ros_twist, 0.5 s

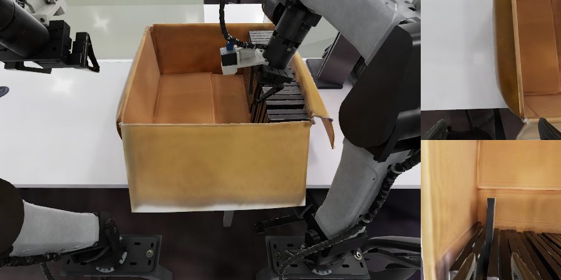R 309 -98 217, -11 32 -94, 99 9 -8, 37. L 275 274 318, 47 -2 -88, 0 -100 2, 93. Camera -80 -2 565, 59 2 -80, 1 -100 -1

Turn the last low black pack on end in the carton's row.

right_twist: {linear: {x: -0.016, y: 0.093, z: -0.145}, angular: {x: -0.42, y: 0.05, z: 0.04}}
right_gripper: {position: 0.038}
left_twist: {linear: {x: 0.000, y: 0.000, z: 0.000}, angular: {x: 0.00, y: 0.00, z: 0.00}}
left_gripper: {position: 0.093}
